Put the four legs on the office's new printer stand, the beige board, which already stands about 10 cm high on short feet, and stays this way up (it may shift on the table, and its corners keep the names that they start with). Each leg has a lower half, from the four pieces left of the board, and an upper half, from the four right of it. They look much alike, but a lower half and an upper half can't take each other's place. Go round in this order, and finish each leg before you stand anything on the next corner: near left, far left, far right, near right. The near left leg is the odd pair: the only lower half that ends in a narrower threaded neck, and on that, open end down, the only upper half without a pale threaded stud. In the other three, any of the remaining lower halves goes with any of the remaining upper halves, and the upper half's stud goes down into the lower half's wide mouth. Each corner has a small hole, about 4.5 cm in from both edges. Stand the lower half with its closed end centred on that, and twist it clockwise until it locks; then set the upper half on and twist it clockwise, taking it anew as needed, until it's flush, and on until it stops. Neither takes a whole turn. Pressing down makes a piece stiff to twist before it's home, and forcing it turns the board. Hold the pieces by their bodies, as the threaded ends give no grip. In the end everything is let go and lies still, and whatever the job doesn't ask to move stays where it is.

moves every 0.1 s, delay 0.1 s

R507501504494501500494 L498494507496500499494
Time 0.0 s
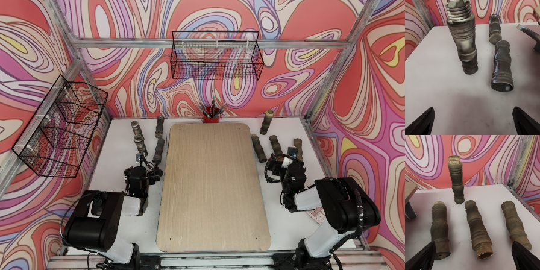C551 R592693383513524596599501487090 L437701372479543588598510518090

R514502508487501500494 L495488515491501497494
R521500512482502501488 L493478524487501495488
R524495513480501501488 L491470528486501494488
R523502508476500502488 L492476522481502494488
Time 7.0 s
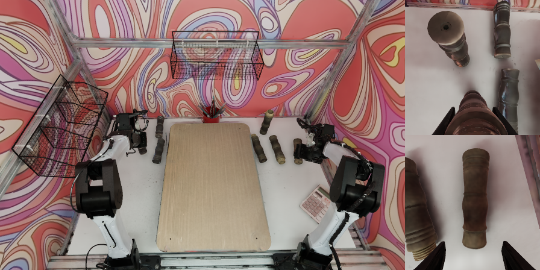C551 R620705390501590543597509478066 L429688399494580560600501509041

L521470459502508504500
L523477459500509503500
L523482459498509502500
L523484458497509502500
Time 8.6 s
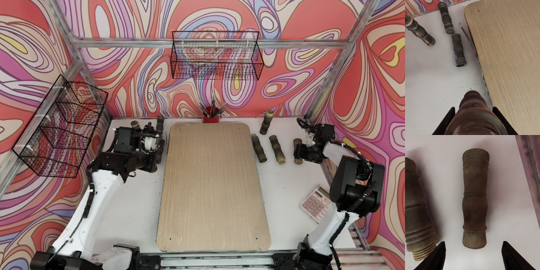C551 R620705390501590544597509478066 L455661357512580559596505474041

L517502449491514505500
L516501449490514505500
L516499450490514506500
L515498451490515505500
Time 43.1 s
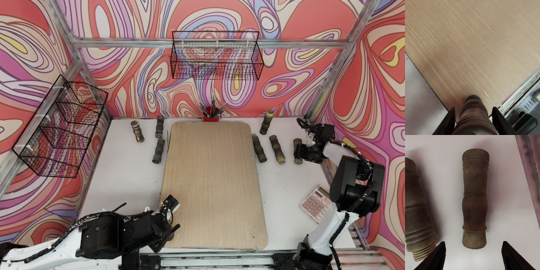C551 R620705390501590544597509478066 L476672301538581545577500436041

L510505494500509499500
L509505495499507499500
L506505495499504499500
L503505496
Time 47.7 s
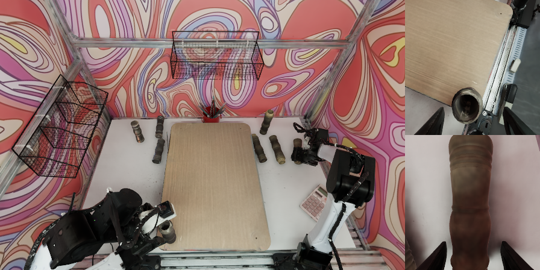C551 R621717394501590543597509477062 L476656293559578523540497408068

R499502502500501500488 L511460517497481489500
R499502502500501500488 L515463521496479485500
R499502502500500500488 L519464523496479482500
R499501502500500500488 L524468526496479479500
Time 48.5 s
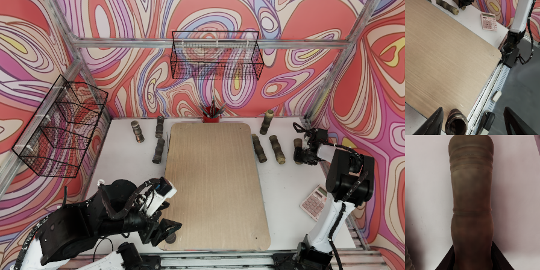C551 R621718395502590543597509476036 L486641299573561531556472422069

R500499500500500500494 L527477529496482470500
R500500500500500500494 L527477530495483469500
R500500500500500500504 L525476530495483469500
L524475531494483468500
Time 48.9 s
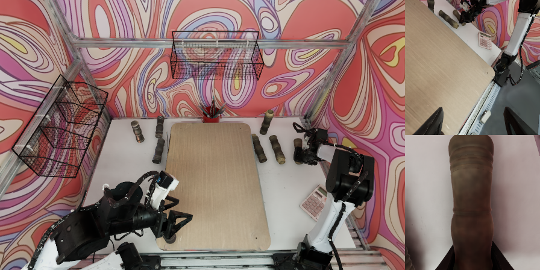C551 R621718395502590543597509476036 L492642304580548535557454432069

L523473531493483468500
L522474531493484468500
L521473531493484468500
L519473531493484467500
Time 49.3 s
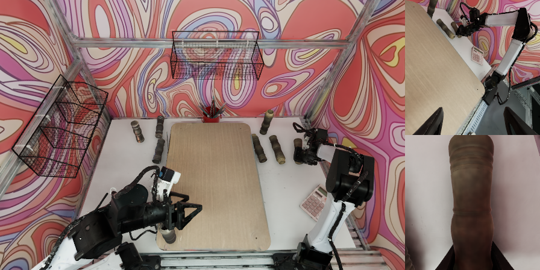C551 R621718395502590543597509476036 L499642309585534540552436443069

L516472530494485468500
L511471526496486473500
L508471524497487475500
L507473523497487476500
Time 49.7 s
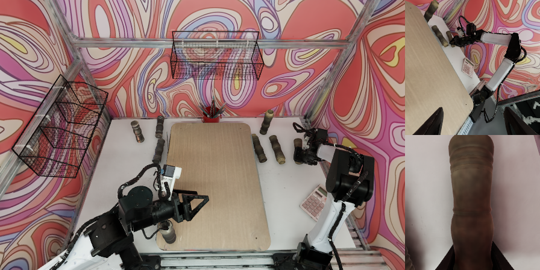C551 R621718395502590543597509476036 L503641314587520545542423452069

L506478522497488478500
L504480520497489480500
L503479519497489479500
L502479518496489477500
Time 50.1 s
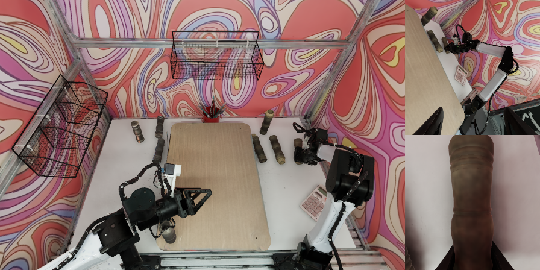C551 R621718395502590543597509476036 L505641317587511548535416458069

L502480518495488476500
L500480516497489480500
L498477514499491484500
L495476512500492487500
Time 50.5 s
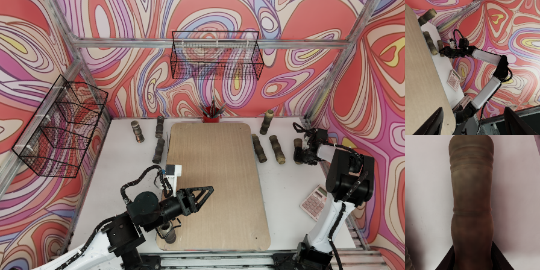C551 R621718395502590543597509476036 L507642319586505551527411463069

L495479511500493489500
L495482510500493490500
L495483510501493491500
L496485509501494492500
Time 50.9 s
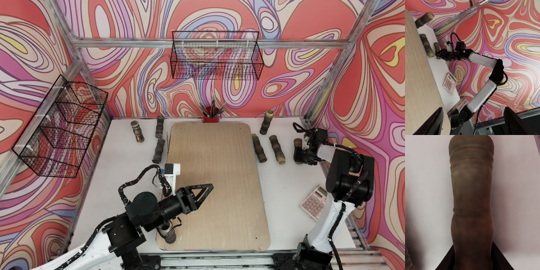C551 R621718395502590543597509476036 L507638320584500554523410464069

L497490507501496495500
L498494504501497497500
L499498501
hold
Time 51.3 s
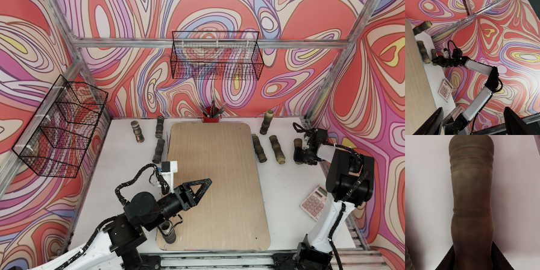C551 R621718395502590543597509476036 L506636322582495557520409464069

hold
L501503499
L501503499
L501502499
L501501499
L501501499
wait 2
R499489495
R499478490
R494468483501498500500
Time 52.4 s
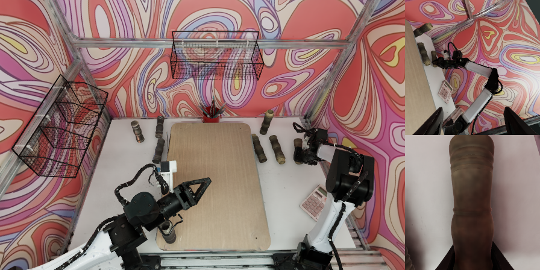C551 R621717395502590543597509476036 L506636322582495558520409464069

R490458478501497501500
R483455475503495501500
R476460473503492502500
R468468470501490503500
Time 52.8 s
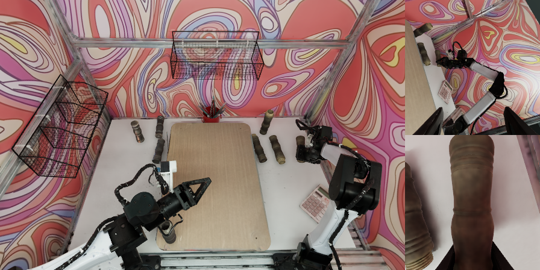C551 R619707391502589546597510477036 L506636322582495558520409464069

R465473470500489503500
R465474471501489503500
R465474471502490503500
R465474471502490504500
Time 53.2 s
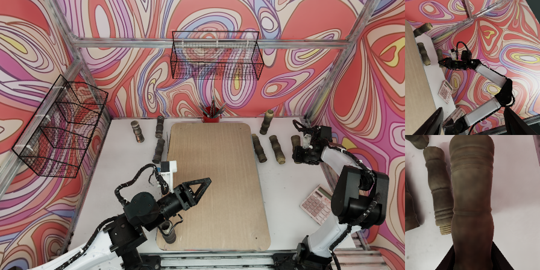C551 R609698383495588547598512487036 L506636322582495557520409464069

R465475472502490504500
R464476472502490504500
R464478470502490504500
R464479469502490504500
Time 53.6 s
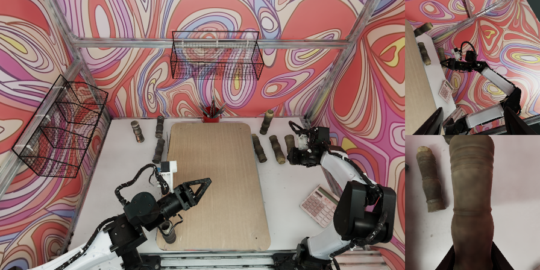C551 R598690377489586549599515496036 L506636322582496557521409464069

R464479470502491504500
R465480470502491504500
R465481470501491504500
R466482469501492505500
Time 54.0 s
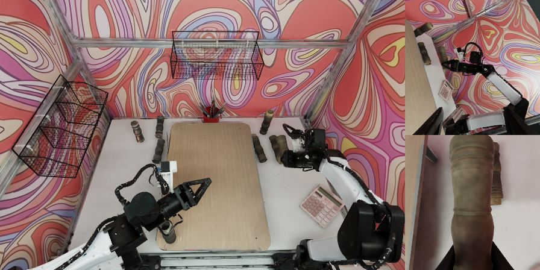C551 R587683370482584551598517507036 L506636322582496557521409464069

R466483469501492505500
R466484469501492505500
R466484469501492505500
R467483470501493505500
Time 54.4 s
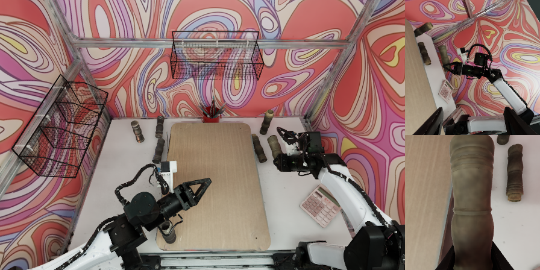C551 R576676363475582552597519517036 L506636322582496557521409464069

R468484470501493505500
R469484470502493505500
R471484470502493505500
R472484470502493505500
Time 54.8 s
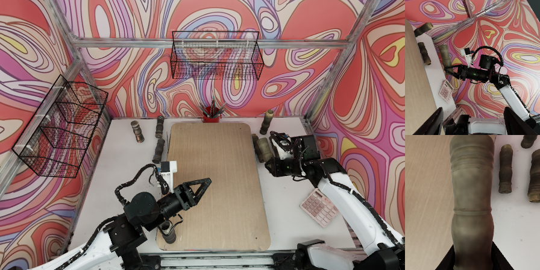C551 R564670355466578552593523528036 L506636322582496557521409464069

R473485471502494504500
R473485472502494504500
R474483473503494504500
R475481474503495504500
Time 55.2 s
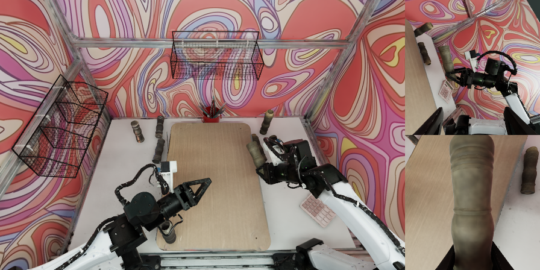C551 R554665346457576549589526538036 L506636322582496557521409464069

R476479475504495505500
R476476477505495505500
R476472479506495506500
R475469480507495507500
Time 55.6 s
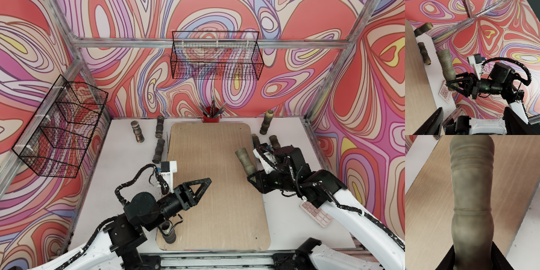C551 R543662337449574545583528547036 L506636322582496557521409464069

R475469480507495507500
R475469480507495507500
R475469481508496508500
R486474489507499507500
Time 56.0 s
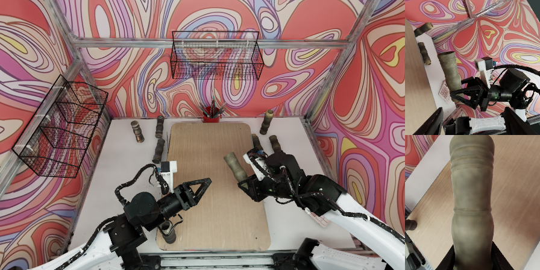C551 R535657330443570542578530556036 L506636322582496557521409464069

R487475492507499507500
R487472494507500508500
R484470493508498508500
R488473497507499508500
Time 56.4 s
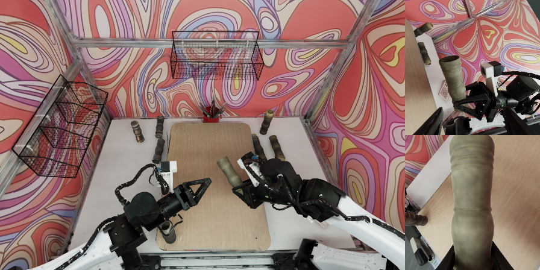C551 R529653323439568540573530561036 L506636322582496557521409464069

R491476500506501507500
R491479501506501507500
R490478499506500507500
R491478500506500507500
